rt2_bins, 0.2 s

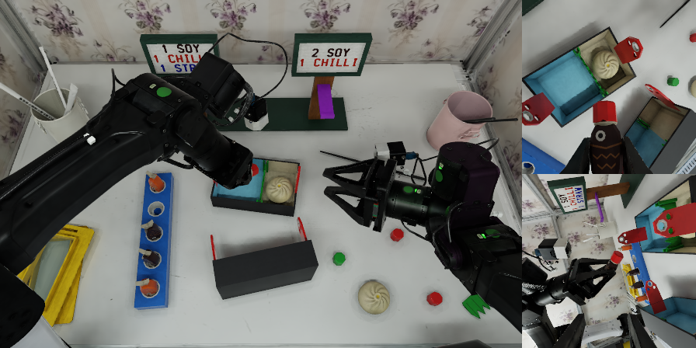R 278 -122 205, 41 87 -26, -27 -16 -95, 37. L 317 31 168, 11 -37 -92, -63 -75 22, 27. Camera 8 -9 717, 49 0 -87, 0 -100 0

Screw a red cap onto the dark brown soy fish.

0 126 93 102 62 130 124 140 141 132 108 144 110 194 191
